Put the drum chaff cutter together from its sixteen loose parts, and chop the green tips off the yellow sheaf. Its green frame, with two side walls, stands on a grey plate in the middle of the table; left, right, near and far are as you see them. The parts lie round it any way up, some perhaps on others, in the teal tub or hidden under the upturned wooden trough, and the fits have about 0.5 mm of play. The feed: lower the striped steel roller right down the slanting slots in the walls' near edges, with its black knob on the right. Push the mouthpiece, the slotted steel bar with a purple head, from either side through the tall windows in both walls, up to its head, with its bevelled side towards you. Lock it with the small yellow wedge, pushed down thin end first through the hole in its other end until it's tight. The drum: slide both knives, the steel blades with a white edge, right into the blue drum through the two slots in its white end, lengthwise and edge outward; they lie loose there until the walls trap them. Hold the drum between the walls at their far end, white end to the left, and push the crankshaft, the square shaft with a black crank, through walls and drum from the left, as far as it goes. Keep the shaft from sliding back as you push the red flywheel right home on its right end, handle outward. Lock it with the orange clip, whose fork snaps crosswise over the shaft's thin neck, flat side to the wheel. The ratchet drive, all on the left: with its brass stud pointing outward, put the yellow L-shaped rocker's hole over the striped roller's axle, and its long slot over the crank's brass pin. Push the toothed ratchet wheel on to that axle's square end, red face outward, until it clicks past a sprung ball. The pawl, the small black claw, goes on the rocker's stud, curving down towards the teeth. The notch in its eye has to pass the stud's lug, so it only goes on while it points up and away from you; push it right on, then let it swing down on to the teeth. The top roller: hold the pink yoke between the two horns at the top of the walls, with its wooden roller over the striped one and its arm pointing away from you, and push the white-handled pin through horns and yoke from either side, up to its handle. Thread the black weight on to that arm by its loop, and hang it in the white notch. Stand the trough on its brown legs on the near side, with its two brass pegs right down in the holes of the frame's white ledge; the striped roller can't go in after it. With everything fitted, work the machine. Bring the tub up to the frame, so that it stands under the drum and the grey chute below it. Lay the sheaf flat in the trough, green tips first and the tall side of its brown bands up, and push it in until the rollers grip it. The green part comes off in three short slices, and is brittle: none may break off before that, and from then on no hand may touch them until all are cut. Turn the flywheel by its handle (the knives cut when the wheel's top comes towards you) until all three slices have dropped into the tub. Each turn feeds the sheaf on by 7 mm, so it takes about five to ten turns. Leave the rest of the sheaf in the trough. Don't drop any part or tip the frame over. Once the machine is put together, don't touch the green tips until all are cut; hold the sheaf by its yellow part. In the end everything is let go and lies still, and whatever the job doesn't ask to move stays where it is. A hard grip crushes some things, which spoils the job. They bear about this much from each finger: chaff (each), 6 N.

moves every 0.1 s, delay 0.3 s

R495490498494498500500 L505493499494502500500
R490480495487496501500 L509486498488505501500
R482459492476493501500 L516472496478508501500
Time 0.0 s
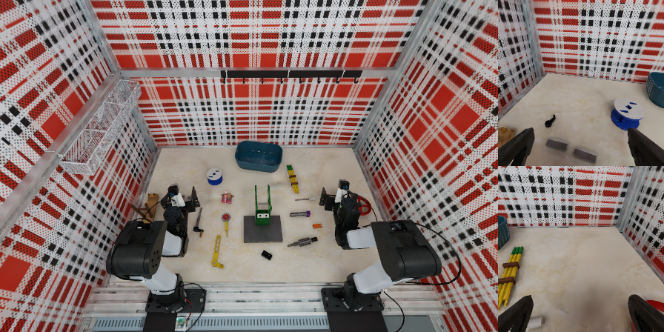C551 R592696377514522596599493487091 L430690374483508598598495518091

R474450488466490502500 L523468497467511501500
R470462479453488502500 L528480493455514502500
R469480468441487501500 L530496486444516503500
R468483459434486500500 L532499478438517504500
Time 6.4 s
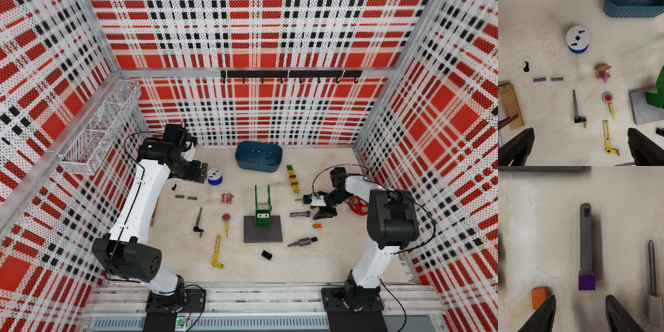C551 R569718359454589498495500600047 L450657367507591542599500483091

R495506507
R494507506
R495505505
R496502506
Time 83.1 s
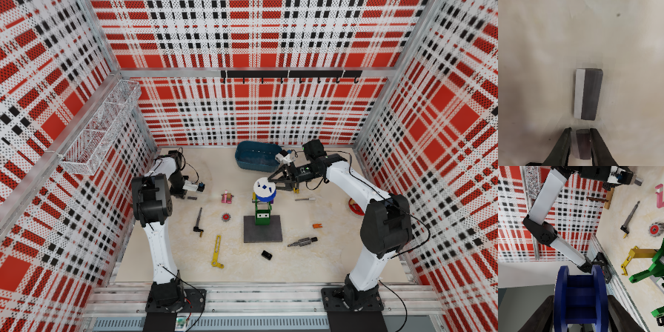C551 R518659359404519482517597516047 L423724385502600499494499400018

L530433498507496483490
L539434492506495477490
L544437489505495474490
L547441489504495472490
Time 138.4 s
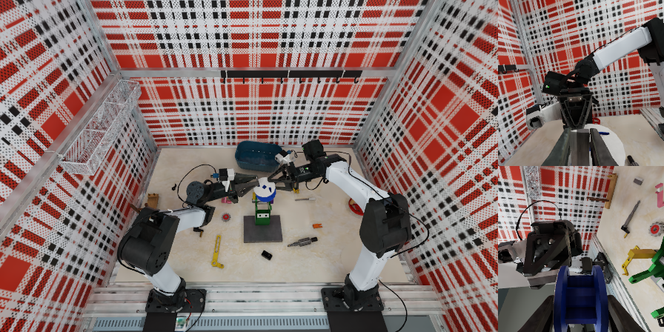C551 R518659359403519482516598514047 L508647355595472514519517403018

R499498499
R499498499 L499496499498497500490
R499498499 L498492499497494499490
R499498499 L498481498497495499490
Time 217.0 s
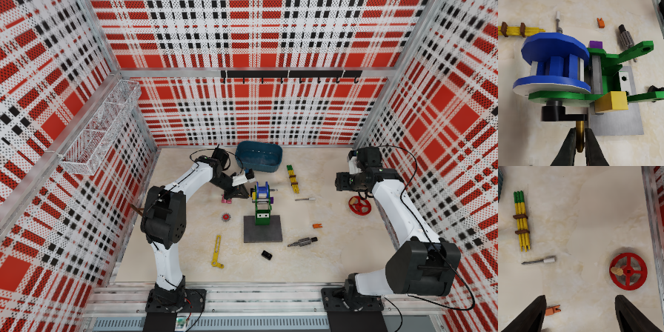C551 R594678372503585553600500494065 L499693367571570494504488401008

L509498500503501499493
L511497499503502499493
L514495499504503498493
L516494498504504497493
L518493498505504496493
L518493498504504496493
L514493497503504496493
L514493497503504496493
L514493497503504496493
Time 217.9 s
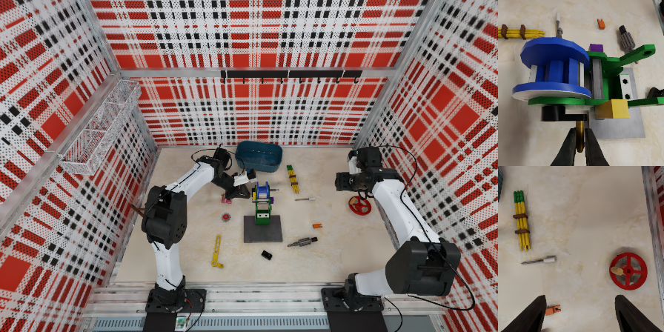C551 R594678371503585553600500494065 L500693367571570495503489401008

L514493497503504496493
L514493497503504496493
L514493497503504496493
L514493497503504496493
L514493497503504496493
L514493497503504496493
R509508499493501501489 L514493497503504496493
R519515499487502502489 L514493497503504496493
R535527497474504503472 L514493497503504496493
R549532495467505504478 L514493497503504496493
R554536491461504504475 L514493497503504496493
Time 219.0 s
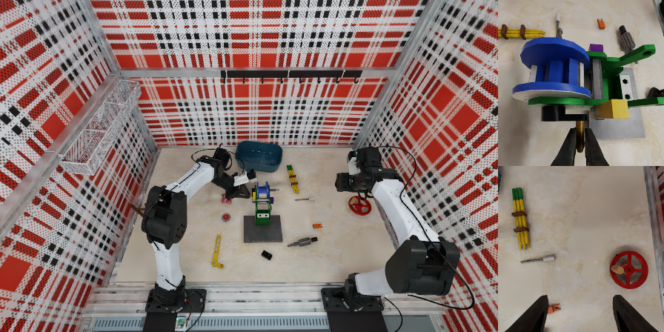C551 R595681371503588548600500494055 L500693367571570495503489401008

R554540483457503505486 L514493497503504496493
R550541477455502506493 L514493497503504496493
R549540473454503506500 L514493497503504496493
R532531471466501504500 L514493497503504496493
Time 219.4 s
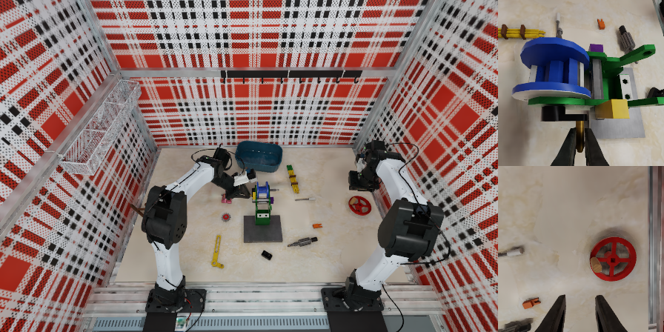C551 R615696374501600509599501484020 L500693367571570495503489401008

R514523469478500503500 L514493497503504496493
R500505471487498502500 L514493497503504496493
R499495482494498501500 L514493497503504496493
R501490490497499500500 L514493497503504496493
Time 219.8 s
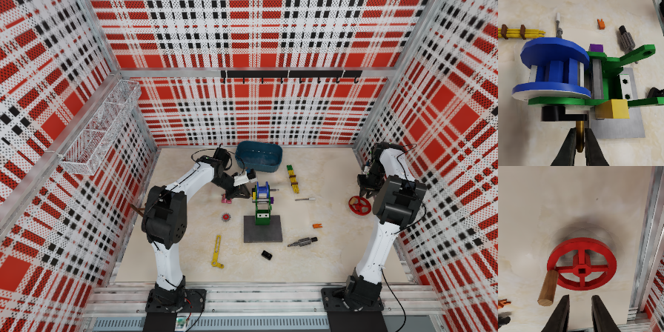C551 R626710370496598479598500481020 L500693367571570495503489401008

R501490491 L514493497503504496493
R501490491 L514493497503504496493
R501490491 L514493497503504496493
R501491493 L514493497503504496493
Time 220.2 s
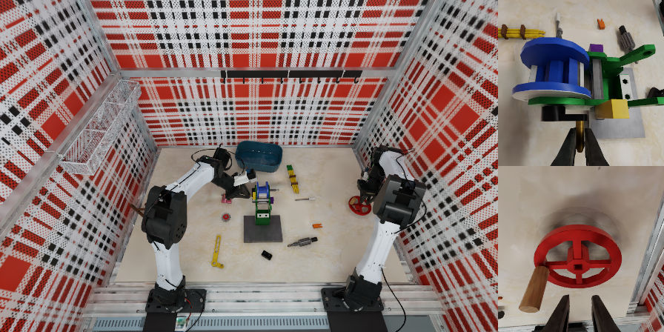C551 R625710368496597477598500482020 L500693367571570495503489401008

R500491495 L514493497503504496493
R500493498 L514493497503504496493
R501495500 L514493497503504496493
R501498501 L514493497503504496493
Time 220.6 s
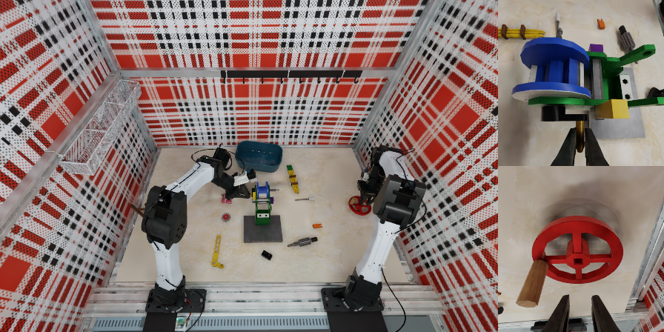C551 R625709366496596474598500483020 L500693367571570495503489401008

L514493497503504496493
R501501502 L514493497503504496493
R501501502 L514493497503504496493
R501501502 L514493497503504496493
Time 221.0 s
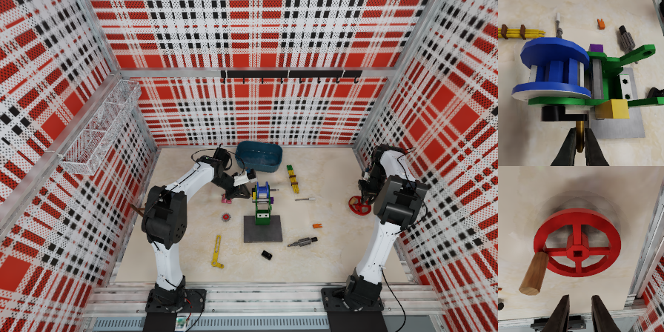C551 R625708366496597475599499483020 L500693367571570495503489401008

L514493497503504496493
L514493497503504496493
L514493497503504496493
R500502500 L514493497503504496493
R500502500 L514493497503504496493
R500502500 L514493497503504496493
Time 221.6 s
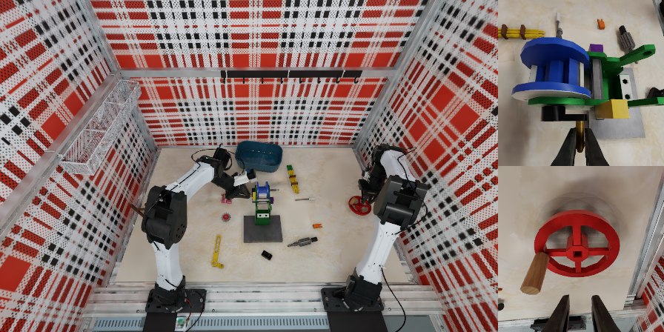C551 R625707366496597475599499483020 L500693367571570495503489401008

R500502500 L514493497503504496493
R500502500 L514493497503504496493
R500502500 L514493497503504496493
R500502500 L514493497503504496493
R499511498 L514493497503504496493
R499518496 L514493497503504496493
R498521495 L514493497503504496493
R499520496 L514493497503504496493
R500516499 L514493497503504496493
R500514499 L514493497503504496493
R500512499 L514493497503504496493
